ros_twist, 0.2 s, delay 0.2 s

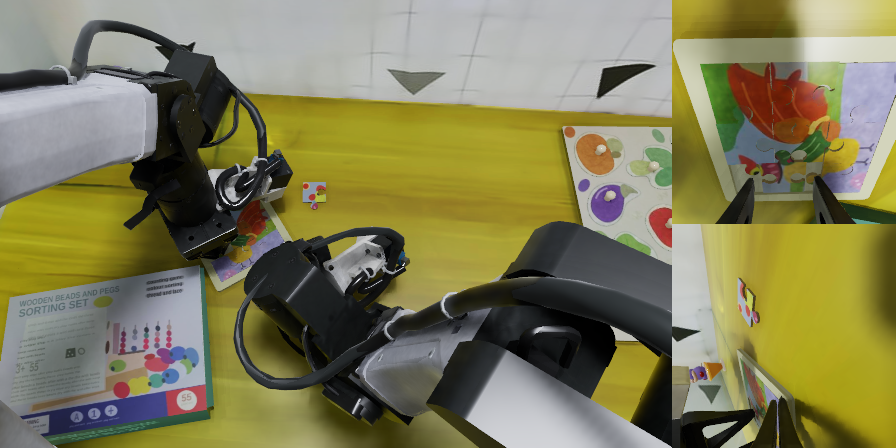R 289 71 14, 73 35 -58, -52 -25 -81, 0. L 300 171 16, -2 1 -100, -85 -53 1, 39. Camera 60 -2 579, 42 3 -91, 4 -100 -1

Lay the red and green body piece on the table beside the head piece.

right_twist: {linear: {x: 0.001, y: 0.000, z: 0.000}, angular: {x: 0.00, y: 0.00, z: 0.00}}
right_gripper: {position: 0.000}
left_twist: {linear: {x: 0.000, y: 0.000, z: 0.000}, angular: {x: -0.01, y: 0.00, z: -0.02}}
left_gripper: {position: 0.022}
